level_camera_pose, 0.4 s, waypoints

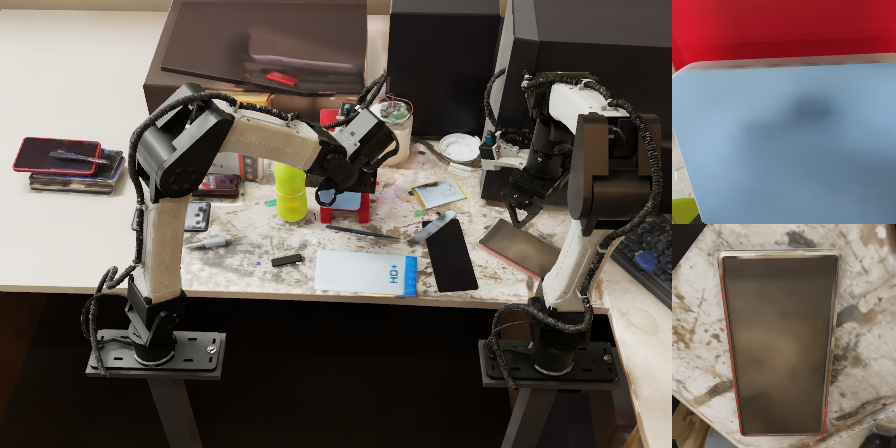R 335 906 898, 0 100 1, 64 -1 77, 93. L 10 912 995, 2 68 73, 99 6 -8, 75. Camera 1019, 0 73 69, 100 0 0
R584727474500600501564499577093 L503728499502568573599506492075

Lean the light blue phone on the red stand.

R584727474500600501564499577094 L504721502502560580600500497064
